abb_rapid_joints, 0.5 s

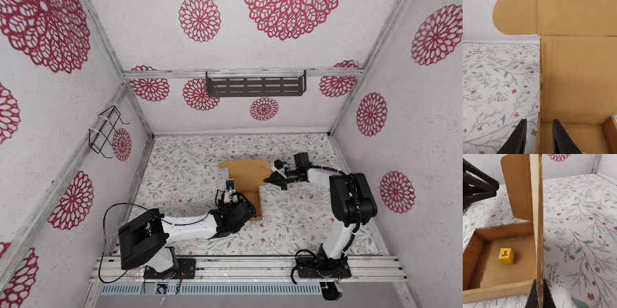R joints 6 107 59 -16 -69 -56, 346 -110 110, 6 94 -33, 99 -9 -9, 2. L joints -65 88 44 0 -62 -40, 274 61 148, 94 6 -32, 6 -100 -2, 29. Camera -126 41 891, 63 1 -78, -1 -100 -2
T_ROB_R: MoveAbsJ [5.9,107.0,58.9,-16.3,-69.3,-56.3], vmax, fine, tool0;
T_ROB_R: g_MoveTo 2.3;
T_ROB_L: MoveAbsJ [-64.7,88.1,43.6,-0.3,-61.5,-40.4], vmax, fine, tool0;
T_ROB_L: g_MoveTo 29.1;

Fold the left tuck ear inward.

T_ROB_R: MoveAbsJ [5.9,106.5,58.9,-16.3,-69.3,-56.3], vmax, fine, tool0;
T_ROB_R: g_MoveTo 0.0;
T_ROB_L: MoveAbsJ [-57.7,66.9,32.6,5.1,-43.4,-21.1], vmax, fine, tool0;
T_ROB_L: g_MoveTo 40.3;
